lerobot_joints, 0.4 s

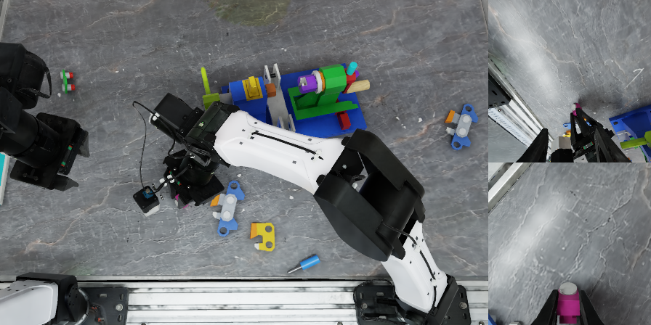R joints 56 127 94 -46 -28 -70, 194 117 35, -31 40 -86, 79 61 0, 21. L joints -5 76 69 -84 9 -78, 211 264 174, 0 -16 -99, 96 -28 4, 47. Camera 3 6 815, 32 -1 -95, -1 -100 1
{"right_j1.pos": 55.7, "right_j2.pos": 127.2, "right_j3.pos": 93.9, "right_j4.pos": -46.4, "right_j5.pos": -28.5, "right_j6.pos": -69.9, "right_grip.pos": 23, "left_j1.pos": -4.6, "left_j2.pos": 75.8, "left_j3.pos": 69.3, "left_j4.pos": -83.6, "left_j5.pos": 8.6, "left_j6.pos": -78.3, "left_grip.pos": 50}

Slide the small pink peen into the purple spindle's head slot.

{"right_j1.pos": 50.0, "right_j2.pos": 119.7, "right_j3.pos": 100.1, "right_j4.pos": -60.7, "right_j5.pos": -28.5, "right_j6.pos": -71.8, "right_grip.pos": 0, "left_j1.pos": -4.6, "left_j2.pos": 75.8, "left_j3.pos": 69.3, "left_j4.pos": -83.6, "left_j5.pos": 8.6, "left_j6.pos": -78.3, "left_grip.pos": 50}
